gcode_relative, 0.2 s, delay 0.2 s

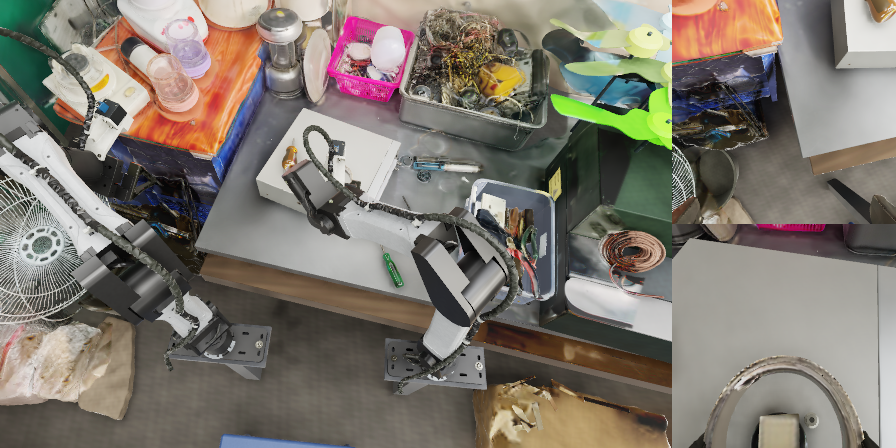R 350 14 137, 80 -7 -60, -9 -100 0, 72. L 236 387 282, 53 -21 -82, -34 -94 2, 92. Camera -156 -18 884, 47 3 -88, 9 -100 2

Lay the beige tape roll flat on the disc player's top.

T1 G91 G1 X-0.1 Y0.3 Z-3.5 A0.0 B0.0 C0.0 S66.7
T2 G91 G1 X0.0 Y0.0 Z0.0 A0.0 B0.0 C0.0 S92.9
